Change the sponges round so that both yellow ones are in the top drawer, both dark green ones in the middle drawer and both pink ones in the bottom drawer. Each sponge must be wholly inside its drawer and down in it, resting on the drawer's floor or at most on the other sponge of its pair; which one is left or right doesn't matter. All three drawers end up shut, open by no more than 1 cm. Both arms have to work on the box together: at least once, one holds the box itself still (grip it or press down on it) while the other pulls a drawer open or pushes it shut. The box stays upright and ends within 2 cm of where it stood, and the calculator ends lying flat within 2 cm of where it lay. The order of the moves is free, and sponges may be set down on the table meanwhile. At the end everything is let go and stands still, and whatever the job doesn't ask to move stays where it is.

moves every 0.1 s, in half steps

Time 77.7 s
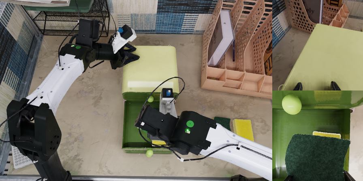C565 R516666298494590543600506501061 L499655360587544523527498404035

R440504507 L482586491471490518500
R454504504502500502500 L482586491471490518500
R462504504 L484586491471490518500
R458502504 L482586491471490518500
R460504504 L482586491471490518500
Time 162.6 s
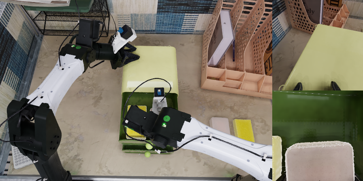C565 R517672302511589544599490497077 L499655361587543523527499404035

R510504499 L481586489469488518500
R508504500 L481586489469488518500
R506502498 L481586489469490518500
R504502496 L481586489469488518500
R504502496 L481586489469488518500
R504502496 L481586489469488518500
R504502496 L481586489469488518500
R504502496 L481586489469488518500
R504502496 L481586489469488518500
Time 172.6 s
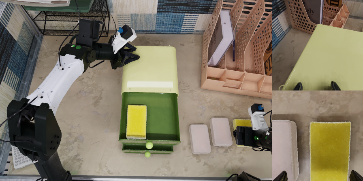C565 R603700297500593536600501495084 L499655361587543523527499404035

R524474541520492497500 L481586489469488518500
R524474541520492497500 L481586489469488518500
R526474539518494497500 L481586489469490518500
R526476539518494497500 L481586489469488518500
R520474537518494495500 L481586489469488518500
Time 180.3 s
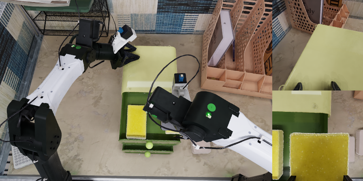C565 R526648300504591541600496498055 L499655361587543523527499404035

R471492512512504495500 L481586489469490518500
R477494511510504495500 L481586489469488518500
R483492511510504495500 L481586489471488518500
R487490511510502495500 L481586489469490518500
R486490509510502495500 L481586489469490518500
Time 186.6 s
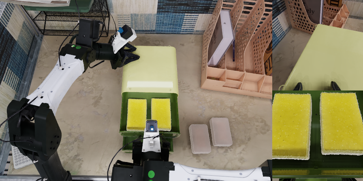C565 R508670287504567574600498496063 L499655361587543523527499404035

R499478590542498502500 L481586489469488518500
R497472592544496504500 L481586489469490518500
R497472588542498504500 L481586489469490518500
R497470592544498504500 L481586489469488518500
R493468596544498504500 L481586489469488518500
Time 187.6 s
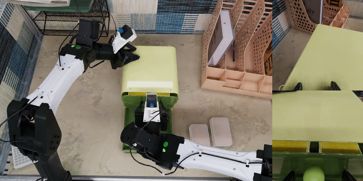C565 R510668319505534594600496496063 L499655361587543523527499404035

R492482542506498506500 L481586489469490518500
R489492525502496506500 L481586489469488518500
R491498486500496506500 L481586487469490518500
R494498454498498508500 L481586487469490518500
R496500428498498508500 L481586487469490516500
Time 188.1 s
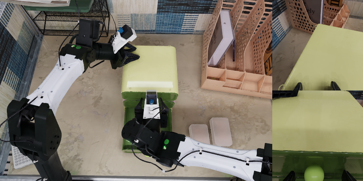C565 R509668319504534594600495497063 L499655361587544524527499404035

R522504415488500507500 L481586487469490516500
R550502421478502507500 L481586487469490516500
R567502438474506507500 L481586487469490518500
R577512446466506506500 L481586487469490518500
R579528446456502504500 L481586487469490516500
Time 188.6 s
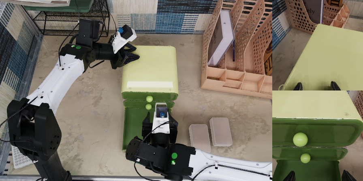C565 R517667306503544590600499497063 L499655361587544524527499404035

R568532454460500502500 L481586487469490516500
R574538456456500500500 L481586487469490518500
R580540460454500498500 L481586487469490518500
R574540464458500498500 L481586487469490518500
R580536468458498500507 L481586487469490516500
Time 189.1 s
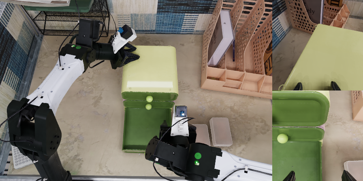C565 R529670300503561579600499497063 L499655361587544524527499404035

R583536470456496500507 L481586487469490516500
R579536472456496498505 L481586487469490518500
R579534474456494498510 L481586487469490518500
R577540474456490498510 L481586487469490516500
R581542474456488498506 L481586487469490516500
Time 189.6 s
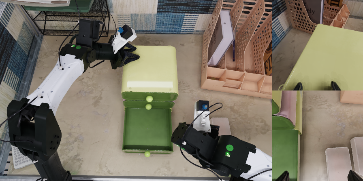C565 R548674298505578562600500493079 L499655361587544524527499404035

R569554474460486498507 L481586487469490518500
R555568475464484500507 L481586487469490518500
R543578476466484500500 L481586487469490518500
R521558483476484503500 L481586487469490516500
R498546492486486509500 L481586487469490516500
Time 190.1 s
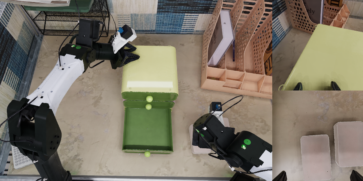C565 R561685295507589546600495494085 L499655361587544524527499404035

R486542497495486510500 L481586487469490518500
R488544499497490510500 L481586487469490518500
R490538501499494510500 L481586487469490516500
R488528505501494510500 L481586487469490516500
R486522505503496510500 L481586487469490516500
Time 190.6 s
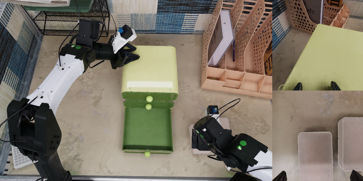C565 R562692295505590543600495498085 L499655361587544524527499404035

R488520505503496510500 L481586487469490518500
R488520503501496510500 L481586487469490518500
R490520503500496508500 L481586487469490518500
R490520503500496508500 L481586487469490516500
R490516503500496508500 L481586487469490516500
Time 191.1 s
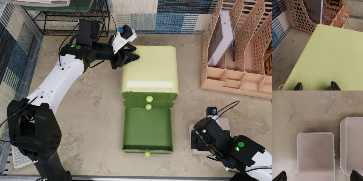C565 R562695295504590544600496498085 L499655361587544524527499404035

R490512501500498508500 L481586487469490518500
R488506501500498508500 L481586487469490518500
R490506501498498508500 L481586487469490516500
R490506499498498506500 L481586487469490516500
R490506499498498506500 L481586487469490518500
R490506499498498506500 L481586487469490516500
R492506498498498506500 L481586487469490516500
R492506498498498506500 L481586487469490518500
R490506499498496506500 L481586487469490518500
R490506499498496506500 L481586487469490516500
R490506499498498506500 L481586487469490518500
R490506499498498506500 L481586487469490518500
R490506499498498506500 L481586487469490516500
R490504499498498506500 L481586487469490516500
R492504498498498506500 L481586487469490518500
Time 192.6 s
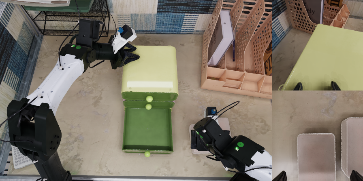C565 R561696295504590544600497498085 L499655361587544524527499404035

R492504498498498506500 L481586487469490518500
R492504498498498506500 L481586487469490516500
R492504498500498506500 L481586487469490516500
R494504498 L481586487469490518500
R494504498 L481586487469490518500
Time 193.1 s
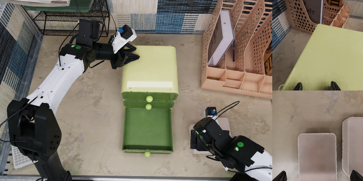C565 R561696295503590544600498498085 L499655361587544524527499404035

R494504498 L481586487469490516500
R494502498 L481586487469490516500
R494502498 L481586487469490518500
R494502498 L481586487469490518500
R492526502 L481586487469490516500
R488550505498502506500 L481586487469490516500
R488570505498502506500 L481586487469490518500
R488572507500502508500 L481586487469490518500
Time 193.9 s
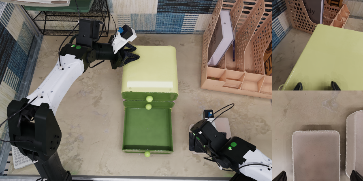C565 R561703295505591542600495498085 L499655361587544524527499404035

R486554509505502512500 L481586487469490516500
R485538511507502512500 L481586487469490516500
R483518511507500512495 L481586487469490518500
R484508509507500512495 L481586487469490518500
R488502507505500510490 L481586487469490516500
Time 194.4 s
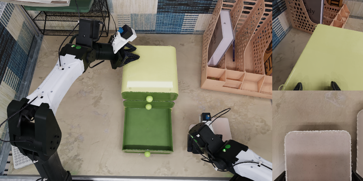C565 R561711295503590543600497498080 L499655361587544524527499404035

R492502502502500508490 L481586487469490518500
R492500500500500506490 L481586487469490518500
R494500500500500506490 L481586487469490516500
R494502498500500506490 L481586487469490516500
R494502498500500506490 L481586487469490518500
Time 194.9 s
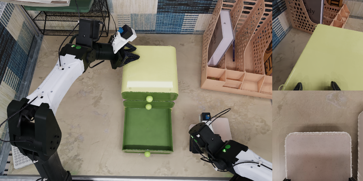C565 R561711295503590544600498498062 L499655361587544524527499404035

R494502498500500506490 L481586487469490518500
R494502498500500506490 L481586487469490516500
R494502498500500506495 L481586487469490516500
R494500498498500504495 L481586487469490516500
R492460498498500504495 L481586487469490518500
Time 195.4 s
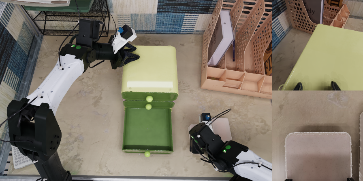C565 R560711295502590544600499498060 L499655361587544524527499404035

R490418501498500502505 L481586487469490518500
R476382503 L481586487469490516500
R464370504 L481586487469490516500
R452396492493500490500 L481586487469490518500
R447416489491504482500 L481586487469490518500
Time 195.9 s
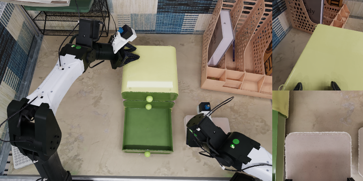C565 R550689298495589546600505500060 L499655361587544524527499404035

R442446493491506480500 L481586487469490516500
R442462501495508482500 L481586487469490516500
R450474505499510484500 L481586487469490518500
R444484507501508484500 L481586487469490518500
R438490511503508486500 L481586487469490516500
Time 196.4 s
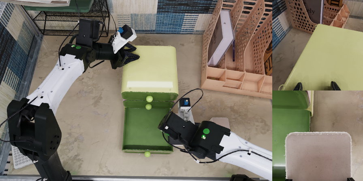C565 R535684298502591542600498500060 L499655361587544524527499404035

R439492513503506488500 L481586487469490516500
R460492510505506490500 L481586487469490518500
R468490510506504492500 L481586487469490518500
R474492507506504492500 L481586487469490516500
R470494510505502490500 L481586487469490518500
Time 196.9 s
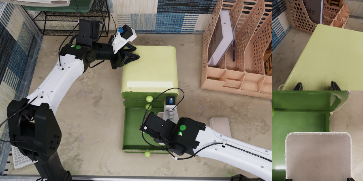C565 R524684299505591542600496498060 L499655361587544524527499404035

R474496509505502490500 L481586487469490516500
R480494509506502492500 L481586487469490516500
R486492507504502492500 L481586487469490518500
R486492507504500492500 L481586487469490518500
R486492507504500492500 L481586487469490516500
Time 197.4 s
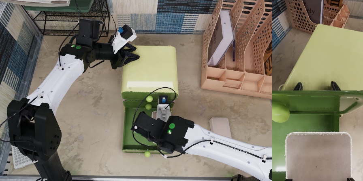C565 R520684300506590542600495497060 L499655361587544524527499404035

R486496505503500490500 L481586487469490518500
R490494505503500490500 L481586487469490518500
R494494504506500492500 L481586487469490518500
R500494504506500492500 L481586487469490516500
R504492504506500492500 L481586487469490516500
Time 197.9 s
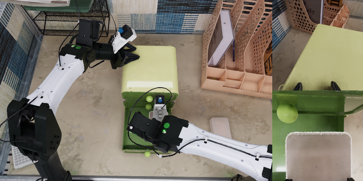C565 R517685301506590542600494497060 L499655361587544524527499404035

R504494504504500492500 L481586487469490518500
R504494504504500492500 L481586487469490518500
R504494504504500492500 L481586487469490516500
R504494504504500492500 L481586487469490518500
R502494504504500492500 L481586487469490518500
R502494504504500492500 L481586487469490516500
R502494504504498494500 L481586487469490516500
R504494502504498494500 L481586487469490518500
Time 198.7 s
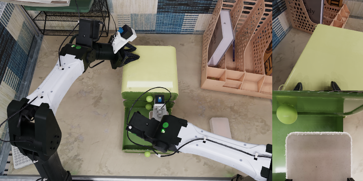C565 R517685301508590542600493497060 L499655361587544524527499404035

R504496502504498494500 L481586487469490518500
R504494502504498494500 L481586487469490516500
R504496502504498494500 L481586487469490516500
R504496502504498494500 L481586487469490518500
R502496500504498496500 L481586487469490518500
R502496500 L481586487469490518500
R504496500 L481586487469490516500
R504496502 L481586487469490516500
R504496502 L481586487469490518500
R504496502 L481586487469490518500
R504496502 L481586487469490516500
R504496502 L481586487469490516500
R504496502 L481586487469490518500
R504498500 L481586487469490518500
L481586487469490518500
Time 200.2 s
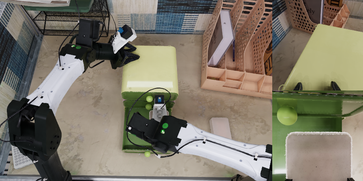C565 R518684301508589544600492497060 L499655361587544524527499404035

L481586487469490516500
L481586487469490516500
R496528504 L481586487469490518500
R488556509 L481586487469490518500
R487574511 L481586487469490518500
R489590511 L481586487469490516500
R491592511 L481586487469490518500
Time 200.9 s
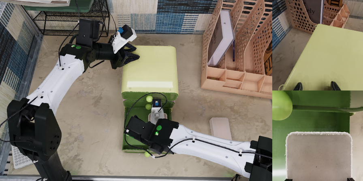C565 R517694301511589543599489497059 L499655361587544524527499404035

R493590510 L481586487469490518500
R493590510 L481586487469490518500
R498574508 L481586487469490516500
R502556506 L481586487469490516500
R502532506502502506517 L481586487469490518500
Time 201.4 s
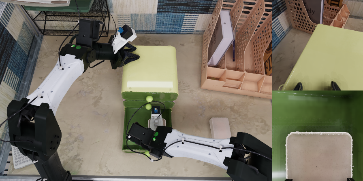C565 R518708301511589543599489498062 L499655361587544524527499404035

R498518506502502504517 L481586487469490518500
R498510508500502502511 L481586487469490516500
R502510506 L481586487469490518500
R504510506 L481586487469490518500
R504510504 L481586487469490518500
R508488500 L481586487469490516500
R512466493 L481586487469490516500
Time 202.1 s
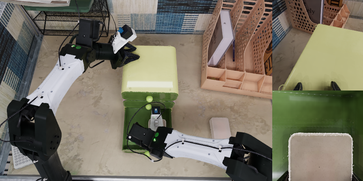C565 R518709301510589544599490498075 L499655361587544524527499404035

R514434491 L481586487469490518500
R510402493 L481586487469490518500
R506370492502502506500 L481586487469490518500
R511358485 L481586487469490516500
R545390482498502500500 L481586487469490518500
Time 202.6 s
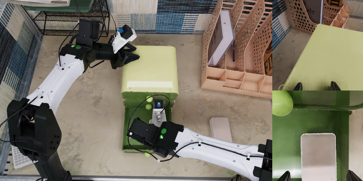C565 R518689300506589545600494498075 L499655361587544524527499404035

R577426482498502498500 L481586487469490518500
R597456483496502496500 L481586487469490516500
R605480487496500498507 L481586487469490518500
R604494493494498500507 L481586487469490518500
R600504493494496502500 L481586487469490518500
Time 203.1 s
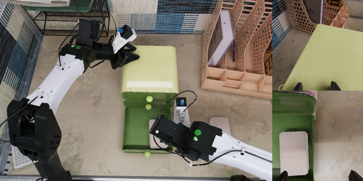C565 R533679298506588546600495496081 L499655361587544524527499404035

R564506495494496502500 L481586487469490516500
R558510493494494504500 L481586487469490516500
R562516495494494504500 L481586487469490518500
R580520496492494506500 L481586487469490518500
R554510499496494508500 L481586487469490516500
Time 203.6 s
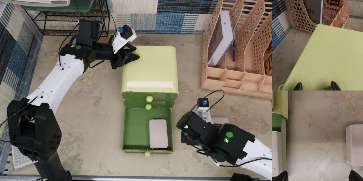C565 R553680297508589545600494494082 L499655361587544524527499404035

R546514502497490510500 L481586487469490516500
R548526504496488508500 L481586487469490518500
R566534507496492508500 L481586487469490518500
R540524506499490510500 L481586487469490518500
R533526510499486510505 L481586487469490516500
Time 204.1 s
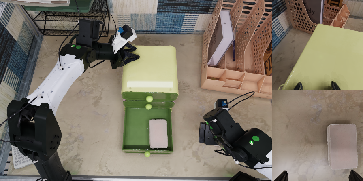C565 R566684297507590544600495494083 L499655361587544524527499404035

R535534516499486510505 L481586487469490518500
R549542518499490510500 L481586487469490518500
R531530516503486510500 L481586487469490518500
R515524519505484510500 L481586487469490516500
R507520524507484512500 L481586487469490518500
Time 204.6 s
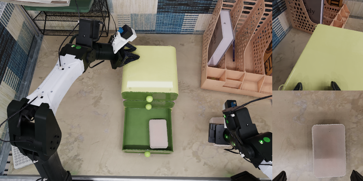C565 R577691299507591541600495494086 L499655361587544524527499404035

R511522521507486510500 L481586487469490518500
R509520520507488510500 L481586487469490518500
R503514520507488510500 L481586487469490518500
R501510520507490510500 L481586487469490516500
R499510518507492510500 L481586487469490516500
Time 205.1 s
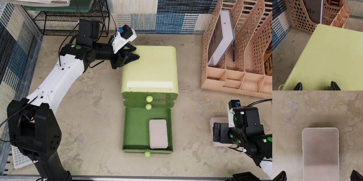C565 R582694300505591542600496496086 L499655361587544524527499404035

R499512516507492510500 L481586487469490518500
R499514514505492510500 L481586487469490518500
R501512514504494508500 L481586487469490518500
R497508514506494508500 L481586487469490516500
R491504512506494508500 L481586487469490518500
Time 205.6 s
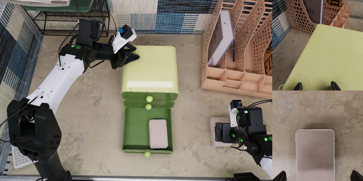C565 R584696301505591541600496497086 L499655361587544524527499404035

R489502511507494510500 L481586487469490518500
R489502511507494510500 L481586487469490518500
R488502509505496510500 L481586487469490518500
R488502509504496508500 L481586487469490516500
R488500509504496508500 L481586487469490516500
R488500509504496508500 L481586487469490518500
R490500509504498508500 L481586487469490518500
R490500509505498510500 L481586487469490518500
R488500509505496510500 L481586487469490518500
R488502509504496508500 L481586487469490516500
R488500509504496508500 L481586487469490516500
R490500509504498508500 L481586487469490518500
R490500509504498508500 L481586487469490518500
R488500509504496508500 L481586487469490516500
R488500509504496508500 L481586487469490516500
R488500509504496508500 L481586487469490518500
R488500509504498508500 L481586487469490518500
R488500509504498508500 L481586487469490516500
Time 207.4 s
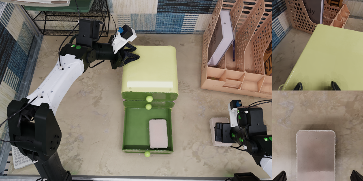C565 R584696301504591542600496498086 L499655361587544524527499404035

R490502509504498508500 L481586487469490516500
R492502508504498508500 L481586487469490518500
R492502506504498508500 L481586487469490518500
R492502506504498506500 L481586487469490518500
R492502504502498506500 L481586487469490516500
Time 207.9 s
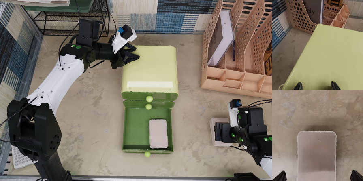C565 R584696302503590543600497498086 L499655361587544524527499404035

R492502504502498506500 L481586487469490516500
R492502504502498506500 L481586487469490518500
R493524510502498506500 L481586487469490518500
R493548516502498506500 L481586487469490516500
R493568516502498506500 L481586487469490516500
R493570516506498506500 L481586487469490518500
R493552518510498505500 L481586487469490518500
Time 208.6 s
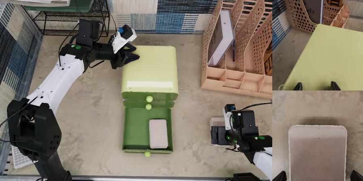C565 R584708300503593538600497499086 L499655361587544524527499404035

R493532522516498507500 L481586487469490518500
R493510524516498507495 L481586487469490518500
R493502520512498507495 L481586487469490516500
R493496518510498505490 L481586487469490518500
R493498512506498506490 L481586487469490518500
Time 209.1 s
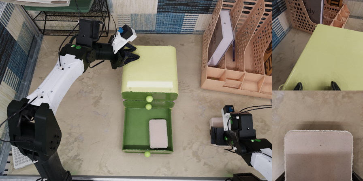C565 R584711302503591542600497499076 L499655361587544524527499404035

R494500508504500506490 L481586487469490516500
R494500506504500506490 L481586487469490518500
R494500506504500506490 L481586487469490518500
R494500506504498506490 L481586487469490516500
R494500504502498506490 L481586487469490518500
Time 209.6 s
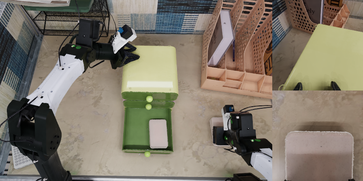C565 R584711302503590543600498499060 L499655361587544524527499404035

R494500504502500506490 L481586487469490518500
R494500504502500506490 L481586487469490518500
R494500504502500506495 L481586487469490516500
R494500504502500506495 L481586487469490516500
R492454502502498506495 L481586487469490518500
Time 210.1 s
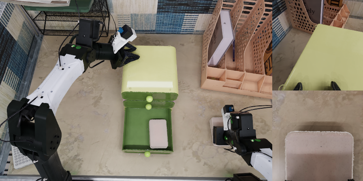C565 R584711302503590543600498499059 L499655361587544524527499404035

R492406502502500504505 L481586487469490518500
R470370498 L481586487469490516500
R449364489 L481586487469490518500
R432410461492500502500 L481586487469490518500
R437450447484508499500 L481586487469490518500
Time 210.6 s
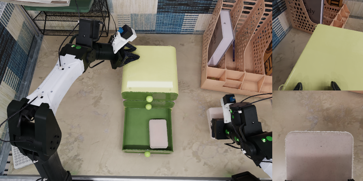C565 R573688304496588548600502505059 L499655361587544524527499404035

R443468451486512497500 L481586487469490518500
R466476468492516496500 L481586487469490516500
R465472482498518496500 L481586487469490516500
R455472486500518496500 L481586487469490518500
R433466489502512498500 L481586487469490518500
